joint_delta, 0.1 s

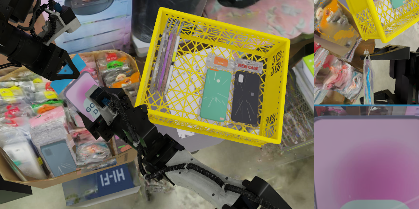R joints 45 86 38 31 -3 -2, 301 11 159, 63 72 -31, 76 -65 2, 77. L joints -24 118 129 -88 36 6, 343 51 250, -7 -61 -79, -54 -64 55, 34. Camera 51 -79 928, 30 -8 -95, -3 -100 8

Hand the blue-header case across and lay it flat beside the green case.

R487484539413495498489 L518461464514508503501
